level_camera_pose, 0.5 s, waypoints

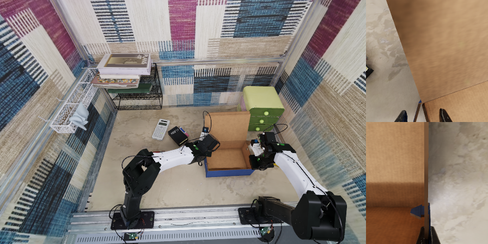R 353 791 335, -4 99 17, 100 3 5, 5. L 96 781 453, 19 72 66, 97 -2 -25, 32. Camera 883, -2 78 63, 100 3 0
R588698334496599517600503505005 L524695363519572566597498475032

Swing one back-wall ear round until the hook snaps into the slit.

R589698333498599516600501504000 L524700364495574568600503505019
